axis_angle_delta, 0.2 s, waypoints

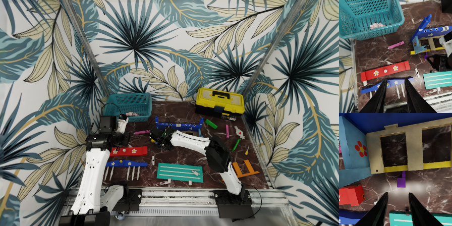R 279 76 66, 31 2 -95, -12 -99 -6, 45. L 252 294 237, 55 -11 -83, -18 -98 0, 38. Camera -114 68 893, 63 -1 -78, 0 -100 2

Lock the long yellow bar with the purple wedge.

right position: -0.5 -0.7 -0.2; rotation: -0.97 0.16 0.16 3.3; gripper: 4.6
left position: -0.1 -0.1 0.0; rotation: -0.79 0.49 -0.38 0.7; gripper: 3.8
